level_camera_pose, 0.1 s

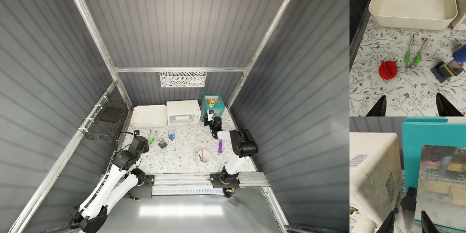R 285 743 605, -18 27 95, 98 0 19, 35. L -237 674 306, -11 71 69, 99 -1 17, 61. Camera 882, -1 77 63, 100 1 0
R571686401482527595598500519035 L441669327489571569599499517061

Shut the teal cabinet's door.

R573682393483526595598500518060 L441669326489571569599499517060
